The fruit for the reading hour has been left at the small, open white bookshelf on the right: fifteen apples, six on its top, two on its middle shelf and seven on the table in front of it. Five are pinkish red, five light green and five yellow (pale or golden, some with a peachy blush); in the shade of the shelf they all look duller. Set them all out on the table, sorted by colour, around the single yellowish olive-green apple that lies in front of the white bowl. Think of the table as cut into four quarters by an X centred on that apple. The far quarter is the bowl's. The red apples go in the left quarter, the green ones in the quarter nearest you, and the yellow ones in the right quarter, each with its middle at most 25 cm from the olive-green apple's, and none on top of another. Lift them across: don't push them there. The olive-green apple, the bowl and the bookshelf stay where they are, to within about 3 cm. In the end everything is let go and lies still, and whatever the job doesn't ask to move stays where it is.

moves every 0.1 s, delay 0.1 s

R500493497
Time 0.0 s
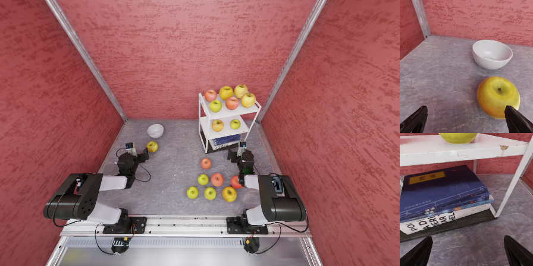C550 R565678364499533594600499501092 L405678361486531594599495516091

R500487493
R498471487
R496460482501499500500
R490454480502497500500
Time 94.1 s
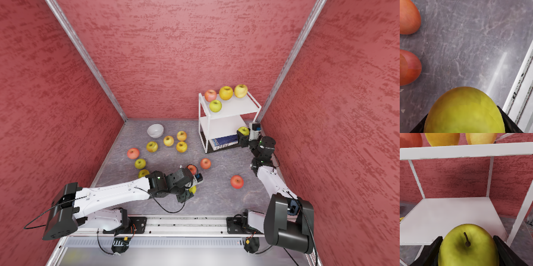C550 R566638371474510596597502526063 L492676299541589519541500409062

R502497495 L505480504503499495490
R501497497 L505480504503499495490
R500498498 L505480503503499495490
L505480504503499495490
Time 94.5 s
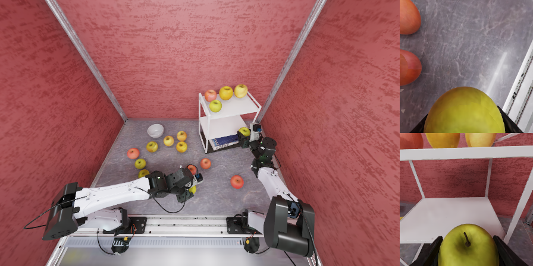C550 R567638369475510596597501525063 L492676299541589519541500409062

L505481504503499495490
R500498499 L505480504503499495490
R500498499 L505480504503499495490
R500498500 L504481503503499495490
L505480504503499495490
L504481504503499495490
L505480504503499495490
L505480504503499495490
L505480503503499495490
L505480504503499495490
L504481504503499495490
L505480504503499495490
L505480503503499495490
R493500497500499500490 L499480505502497495490
R485501494500497500490 L494480506502496496490
R475503489499496500490 L484481508502492496490
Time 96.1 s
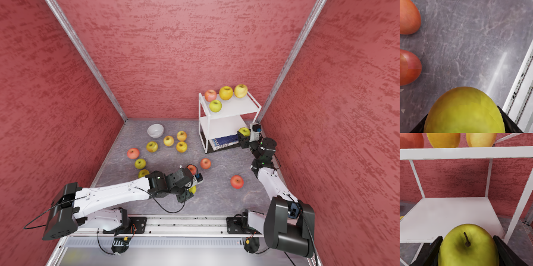C550 R566638369475509596597500525063 L492675299541589519541500409062

R465505487499494500490 L476483510502489497490
R461507486498494500490 L468488510501487498490
R463509487497495500490 L465491511501485499490
R464511488497496500490 L464492511501485500490
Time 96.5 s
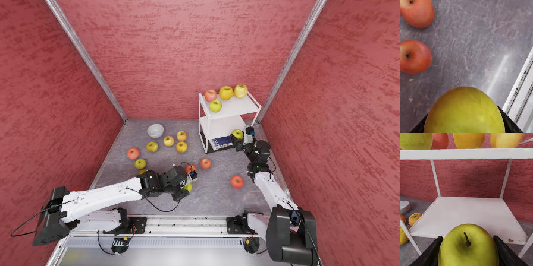C550 R554638364466508594594499534063 L486673301541588522547500412062

R465512489497496500490 L465492511501484500490
R465514489496496500490 L465492511501484500490
R465513490496497500490 L464493511501484500490
R465511491497497500490 L463494510501484500490
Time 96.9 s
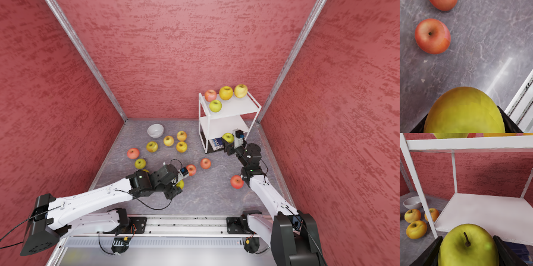C550 R541641360458510590591499542063 L475673304537589527559500419062

R465511491497497500490 L463495510501485501490
R466512493497497501490 L464495510501485501490
R466512494498497501490 L464496510501485501490
R465512495498497501490 L463497509501485501490
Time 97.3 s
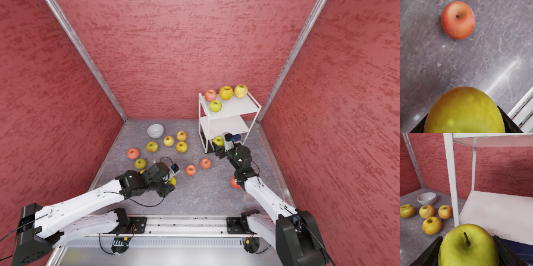C550 R527643356451512586587498549063 L465673306533589531569500428062

R464513496497497501490 L463497509501485501490
R464512496497497501490 L463496509501485501490
R464510497498498501490 L463497508500485501490
R463508498498498502490 L463497507500486501490
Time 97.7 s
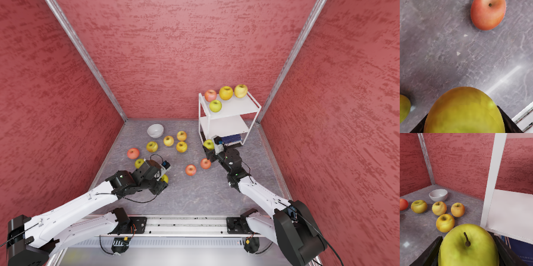C550 R514647353445514582583498556063 L454673309527590535579500438062

R462505499499498502490 L464498506500487501490
R461501500500497503490 L466497505500488501490
R460496502501497503490 L467496505500489501490
R459494502501497504490 L467496504500490501490
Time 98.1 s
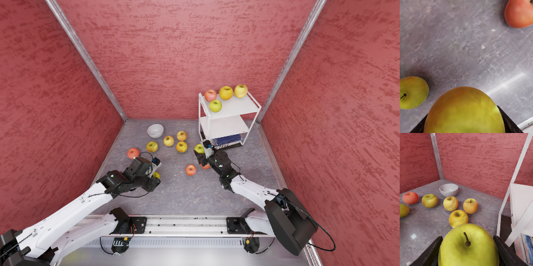C550 R501653349439518577578498562063 L442674312520590538588501452062

R458495501501497504490 L467496504500490501490
R458497501501497504490 L468496503499490501490
R457499501500497503490 L469496503499490500490
R457500501500497503490 L470495503499491500490
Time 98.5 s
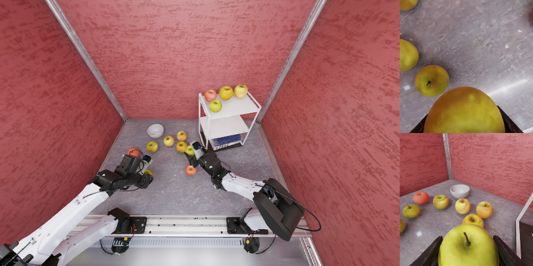C550 R488655348434518573574498568063 L431674314514591539594501465062

R457499501500496503490 L470494504500491500490
R457500501500496503490 L471493504500492500490
R456502501499496503490 L471492505501492500490
R456503500499496503490 L472493506501492500490
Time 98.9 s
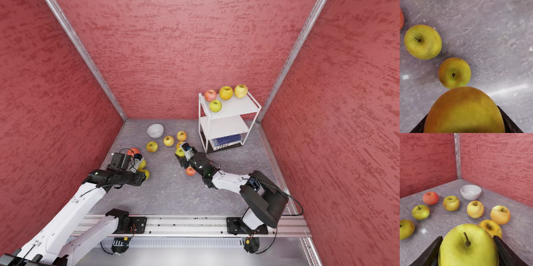C550 R474657346429518568569498573063 L420674316508592538597501478062

R455505499499496502490 L472493507501491500490
R456506499499496502490 L473494508501491500490
R456507499499496502490 L472493510501491500490
R457509500499496502490 L473494513502492500490
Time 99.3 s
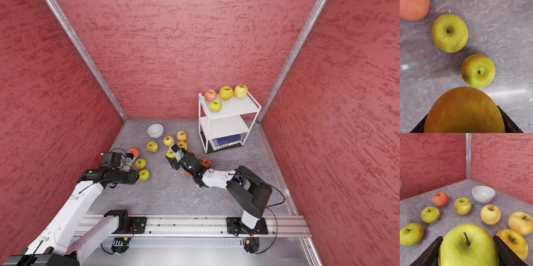C550 R461660345424519563563498577063 L410676316503593536600500490062

R457510500499496502490 L473496515503492500490
R457513500498496502490 L474499517504493501490
R457514499498496501490 L475502517505493501490
R458516498498495501490 L479508517505494501490
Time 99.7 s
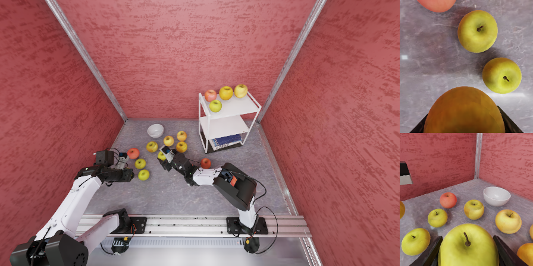C550 R448664344421519558559498581063 L401678318499594534600500501062

R460519498498495501490 L482513516505495501490
R463527498498495501490 L487519513504496500490
R466532498498496500490 L490520513504497500490
R471537498498496501490 L493518514505498501490
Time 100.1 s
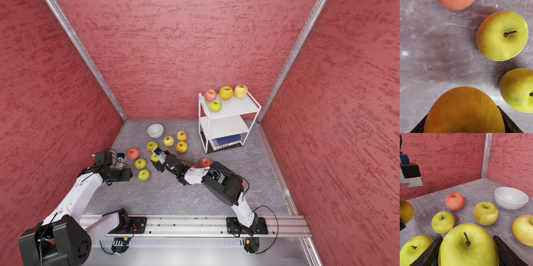C550 R437670345419520554555498583063 L396685320497594533600500507062

R474538498499497501490 L495516514505499501490
R480539499499497502490 L496512514505500501490
R484539500500498503490 L496510513505500501490
R488535500500499503490 L497508512505500501490
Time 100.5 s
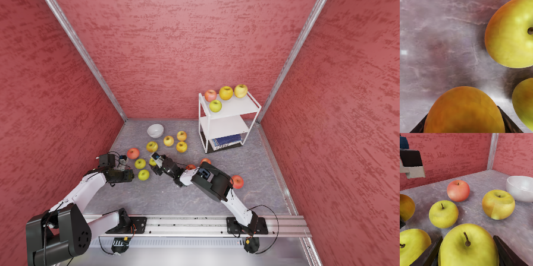C550 R431684344418523552553498585063 L395693322497594533600500508062

R489532500500499504490 L497508510505500501490
R489523500500499504490 L498506510505500501490
R491525499 L498505509504500501490
R494525497498499500523 L498500509504499500516
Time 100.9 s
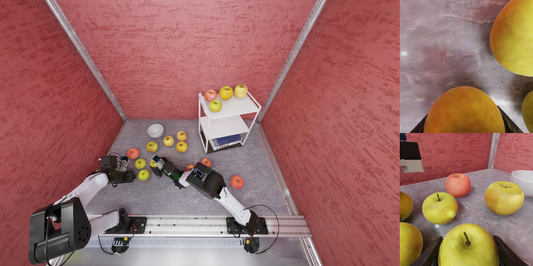C550 R429691346417518552553498585063 L395697323497594534600501508062

R497525495497499498523 L498497508503499500516
R498525495496499496520 L499497505503499500515
R498522495496499496500 L500498503
R497522495496499496500 L500498501
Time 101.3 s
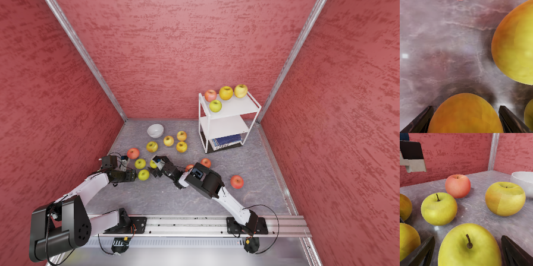C550 R428692346416515552553498585085 L394697325496593537600501508077

R497522495496499496500
R498522495496499496500
R501514493496499496500 L501492497
R505507491496499496500 L501486495
R514491487496499496500 L501472489
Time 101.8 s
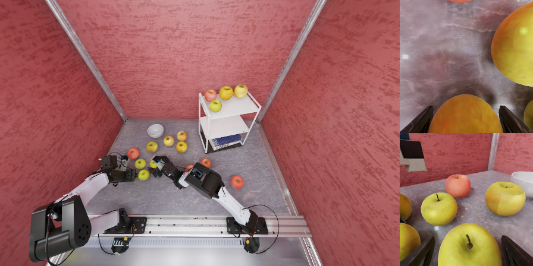C550 R429692346416516552553498585085 L394697325496593537600501508077

R521472484496499497500 L501460485
R524453484497499499500 L501451483
R524447486 L503451479
R521465488497499498500 L504464477495501498500
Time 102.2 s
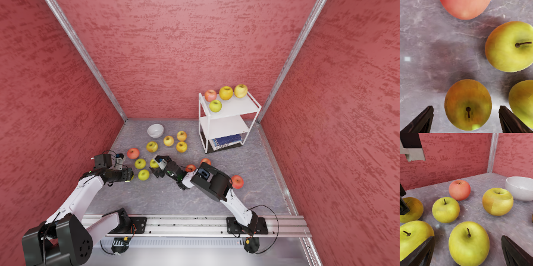C550 R435680342416516552552498585085 L393685323494591541600502509077

R517486490495500495500 L505474478494501498500
R511509495494500493500 L505487482494501498500
R508521497493500492500 L505492488496501498500
R505522499494500493500 L503494492
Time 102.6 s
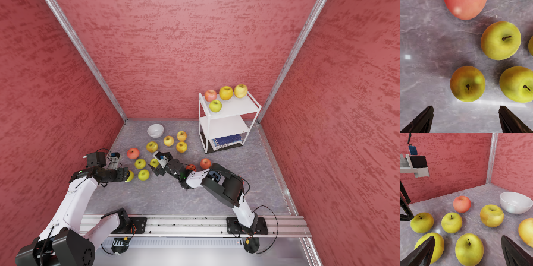C550 R439668339415512551552498586085 L394678318496592538600501509077

R504520499495500494500 L501493496
R504516499495500495500 L501492498
R503516499495500495500 L501492499
R504516499495500495500 L500492500
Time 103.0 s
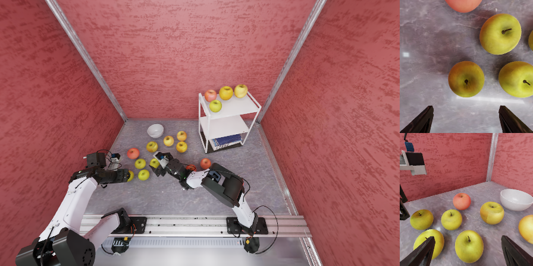C550 R439669339415514551551498586085 L395678317497593536600500509077

R504515499496500495500 L500492500
R503515499496500495500 L500492500
R503515499496500495500 L500492500
R503515499496501496500 L500492500
R503514499496501496500 L500492500
R503514499496501496500 L500493500
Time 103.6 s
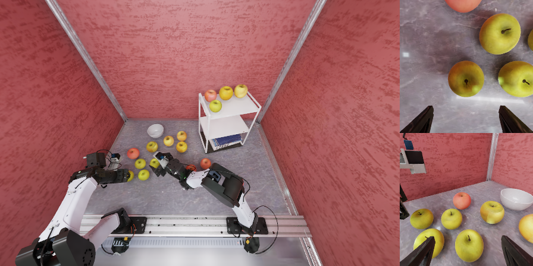C550 R439669339415515551551498586085 L395678317497593536600500508077

R503514499496500496500 L500495500
R503514499496500496500 L501498499
R503514499496500496500
R503514499496501496500
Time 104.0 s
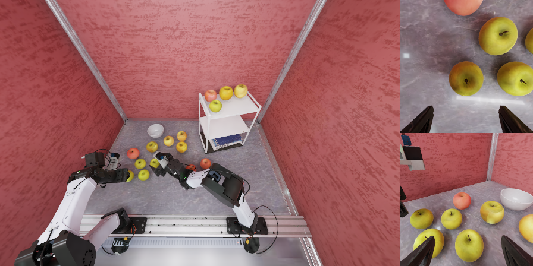C550 R439669339415515551551498586085 L395676317497593537600500508077

R503514499496501496500
R503514499496501496500
R503514499496500496500
R503514499496500496500
R503513499496500496500
R503512500496500496500
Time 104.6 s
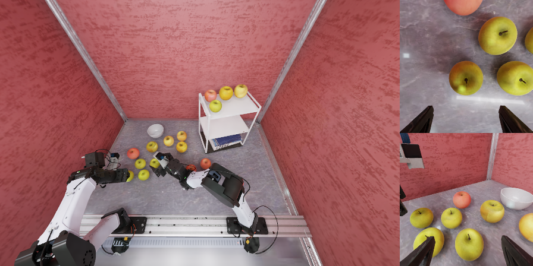C550 R439670339415516551551498586085 L395676317497593537600500508077

R503512500496500496500
R502511500497500497500
R502509500497500497500
R502509500497500497500
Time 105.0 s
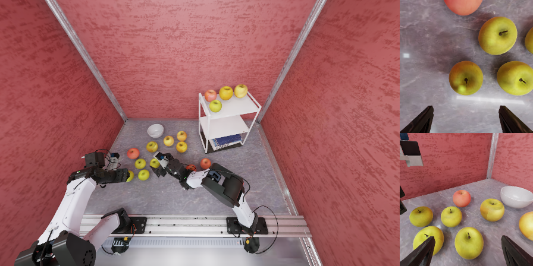C550 R439671339416517551551498586085 L395676317497593537600500508077

R502509499497500497500
R508503500496502497506 L508500500500502500513
R515497500496503497506 L517499500501504500513
R525486501495505498500 L526499499501506500508
R531477502495506499500 L530501497501506500500
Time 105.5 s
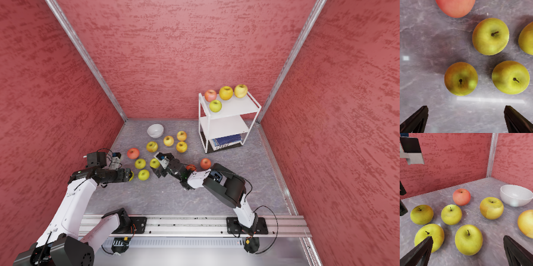C550 R441670338416518551552499586090 L398675318498592539600500504090

R531479504494507498500 L525504495499504500500
R532481504493508497500 L523508493498503501500
R534487504492508496500 L521509492497502501500
R537490504491509495500 L522509492497502501500
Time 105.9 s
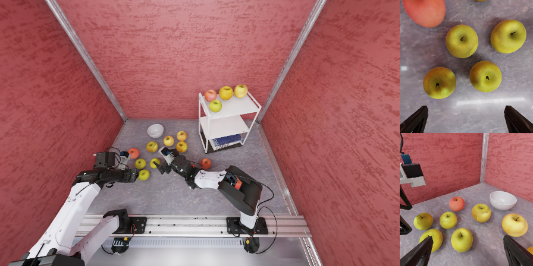C550 R450657338418516555556501583090 L409673318503591542600499493090

R529497505492508495500 L514508494
R528496505492508495500 L513509494498500501500
R530497505491508495500 L515509494498500501500
R536493505490509495500 L520508494498503502500
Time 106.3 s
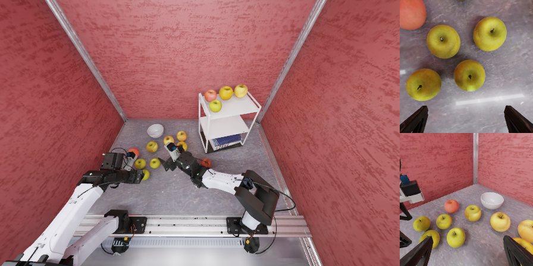C550 R459649339422518560561503579090 L416673317506591542599499488090

R530495505491508496500 L514508496
R530495505491508496500 L513507497499500502500
R531497505490509495500 L514507498500500502500
R535492507490510495500 L520506498500502502500
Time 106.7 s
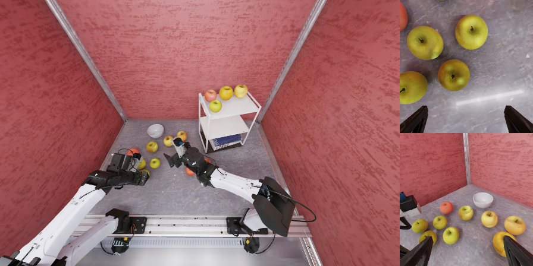C550 R468642341426520564566506575090 L423673316509591541598499481090

R528492506492508497500 L514506500
R528487507493508498500 L513506502500500502500
R529486508492509498500 L515504503501500502500
R534480509492510498500 L521503504502502502500
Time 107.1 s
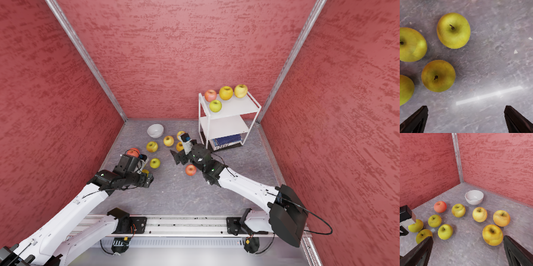C550 R477637342431524568571508569090 L430674314511591539597498475090

R526482507493508498500 L516501505503501501500
R527483507493508498500 L515499507504500501500
R529486507491509498500 L518498507504501500500
R535485509490510498500 L524498506504503501500
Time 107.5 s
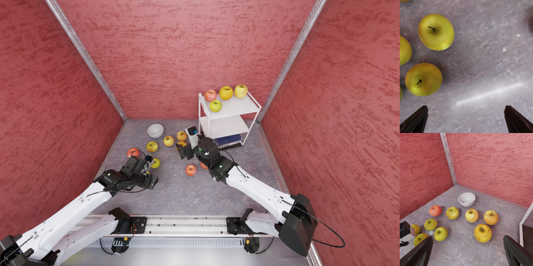C550 R486628345436526572576511564090 L436675314514591539595499470090

R528487507492508499500 L518498507504501501500
R528485506493508499500 L517498507504501501500
R529487506491508499500 L518498508504501500500
R533482509491510499500 L524498507504503500500
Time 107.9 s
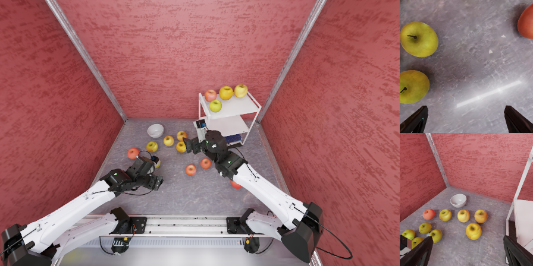C550 R495621348443529577582513556090 L444674313516591539593499464090

R526486506492508500500 L518499507504501500500
R526486505492507500500 L520498507504502500500
R528488506491508499500 L522498507504502500500
R532484509491509500500 L526498507504504500500
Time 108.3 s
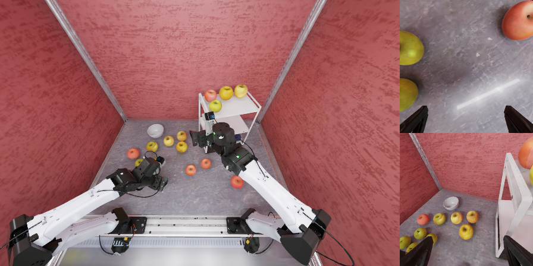C550 R504613351450531581586516548090 L451674313519590538591498458090

R533482511491510500500 L530499506505504500500
R532487512489509500500 L532498506505505500500
R524497511489507499500 L528498507505504500500
R521502511488506499500 L531498508505504499500
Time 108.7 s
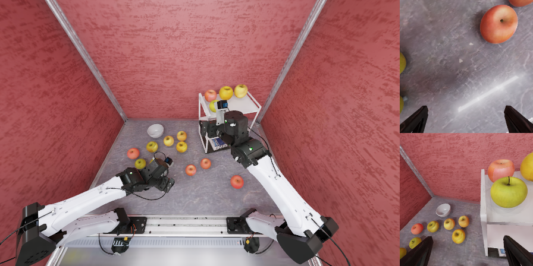C550 R516602355458531586591519537090 L460674312523590537587499450090

R519504510488506500500 L535498507505505499500
R518501512489506500500 L542498505505507499500
R518500512491506501500 L544498506505508499500
R515501512491505501500 L544498506505508499500
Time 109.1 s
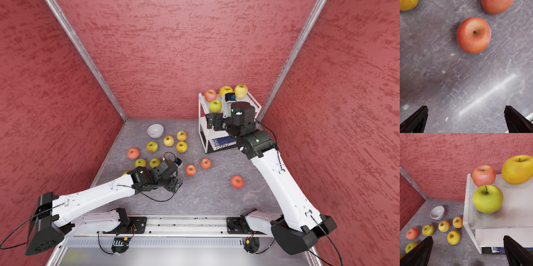C550 R523598359464535587593521530090 L472673312527589536581499442090

R513503512491504501500 L544498506505508499500
R511505513491504501500 L544498505505509499500
R509507513492504501500 L544499504505510499500
R506509513492503500500 L544500503505511499500
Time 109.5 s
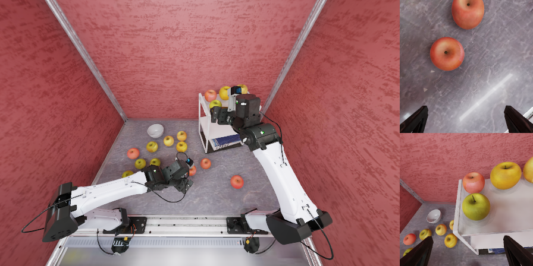C550 R528595363469537588594523524090 L486672312532588535575498434090

R504510514493502500500 L545500502505511499500
R502510512494502500500 L546501501505512498500
R501511511494501501500 L547501501504512498500
R500511509495501501500 L547502501504512498500
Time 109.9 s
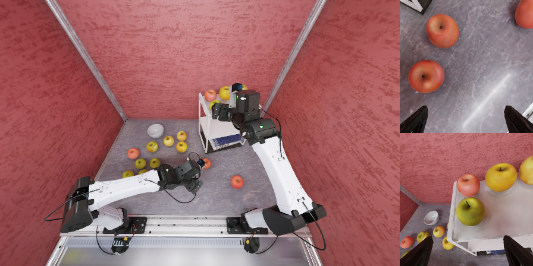C550 R529595367471539587595523522090 L500671312537587533568499426090

R500509508495501501500 L548502500503513498500
R499509506496501501500 L547503499503513499500
R498509506496501501500 L547504499503513499500
R499508506496501500500 L547505499503513499500
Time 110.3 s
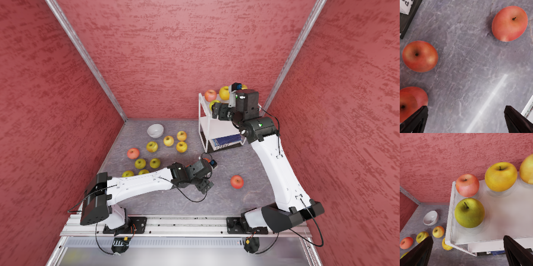C550 R529596368471540587595524521090 L514671312543585530558499419090

R499509506496501500500 L545508498503513499500
R499509506496500500500 L545510498502512499500
R499508504496500500500 L545511497502512500500
R499508504496500500500 L546513498502512500500
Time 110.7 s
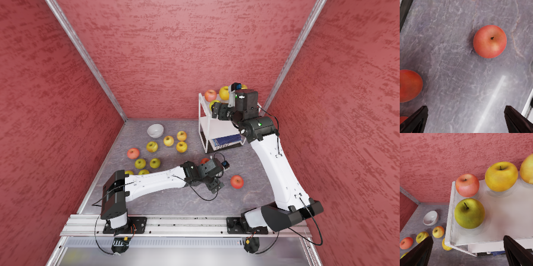C550 R529596369471540587595524521090 L529670313549583527549499413090

R499508504496501500500 L541516498502512501500
R499508504496501500500 L527517497501509502500
R499508504496501500500 L521520498501507503500
R499508504496500500500 L519520498501506502500
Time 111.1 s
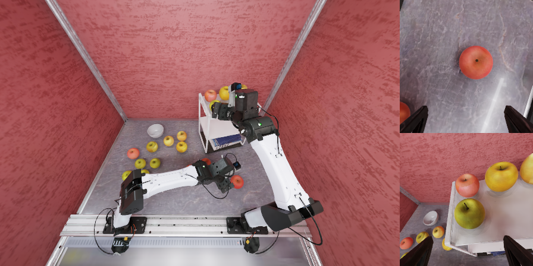C550 R529596369471540587595524521090 L541672313553582523540500408090

R499508504496500500500 L520519499501506502500
R499508503497500500500 L518520498500505502500
R500506501 L513518498500504502500
R500506501 L510518498500503502500
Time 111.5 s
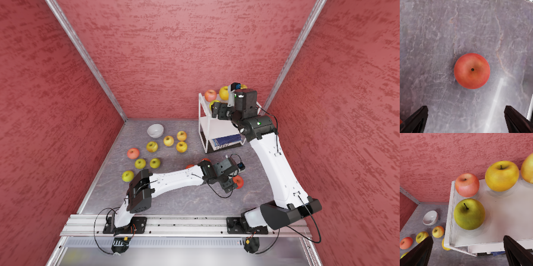C550 R529597370471541587595524520090 L547674313554581521536500407090

R500506501 L508519498500503502500
R500506501 L509519499501502502500
R500506501 L509520499501502502500
R500506501 L510520499
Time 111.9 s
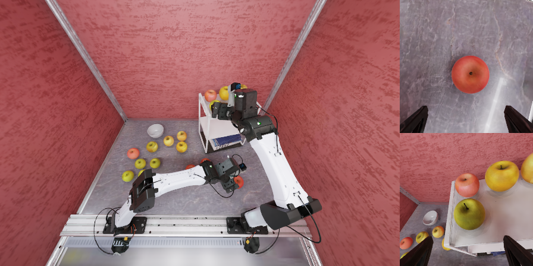C550 R529597370471541587595524520090 L548676313554582520535500406090

R500505501 L510518500
R500505501 L508515500
R500505501 L506513500
R500505501 L504512500
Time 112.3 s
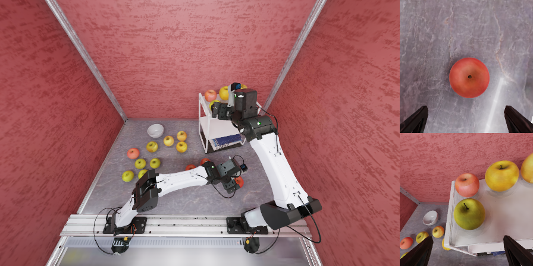C550 R529597370471541587595524520090 L550677314554582519535500406090

R500505501 L504512500
R500505501 L504512499
R500504501 L504512500
R500504501 L504512500
R500504501 L504512499
R500504501 L504512499
R500504501 L504512500
R500504501 L504512500
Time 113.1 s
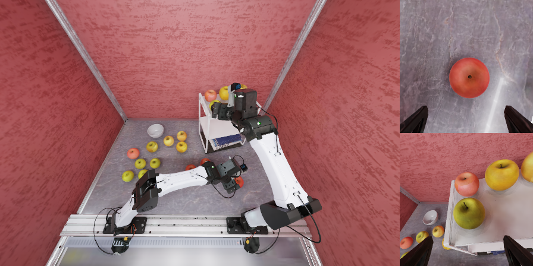C550 R529597370471541586595524520090 L550677314554582519534500406090

R500503501 L504512500
L504512499
L504512499
L504511500
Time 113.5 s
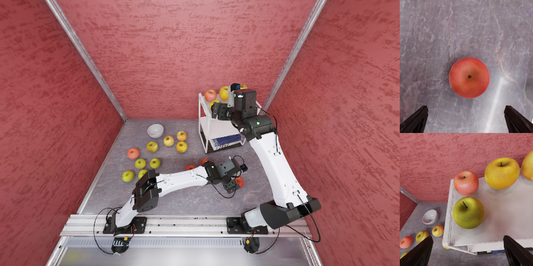C550 R529598370471542586595524520090 L550678313554582519534500406090

L504509500
L504508501
L504508501
L504508501
L504507500
L504507501
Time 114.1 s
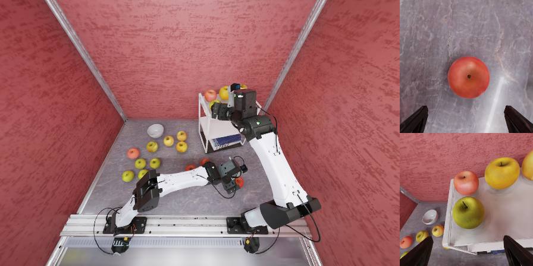C550 R529598370471542586595524520090 L550679313553582519534500406090

L503506500
L503504501
L503503501
L503503501
R498502506 L507509501
R496505512 L513514502
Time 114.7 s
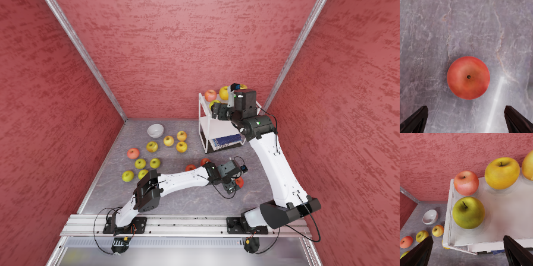C550 R529598370471542586595524520090 L551680313553583519534500406090

R494508522500501501500 L519523503501501500500
R492507529 L523530504
R490503532503501502500 L522534505
R490499532505500502500 L522535506
